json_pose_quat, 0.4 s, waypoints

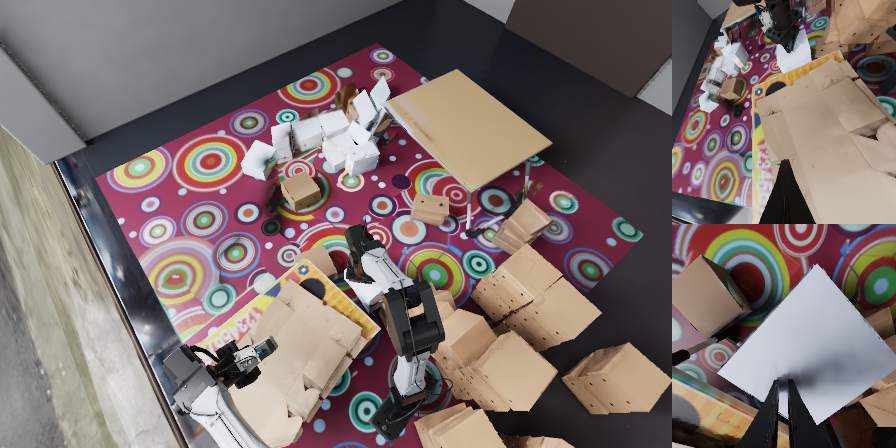R 314 -327 226, 8 -14 -99, -81 -59 1, 11. L 347 37 369, 12 -75 -65, -91 17 -37, 0. Camera 85 36 1260, 35 -37 -86, -72 -69 0
{"right": {"position": [0.314, -0.327, 0.226], "rotation": [0.043, 0.888, -0.452, 0.068], "gripper": 0.011}, "left": {"position": [0.347, 0.037, 0.369], "rotation": [0.182, 0.522, -0.743, 0.378], "gripper": 0.000}}

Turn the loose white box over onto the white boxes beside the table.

{"right": {"position": [0.313, -0.285, 0.221], "rotation": [0.044, 0.883, -0.459, 0.085], "gripper": 0.010}}
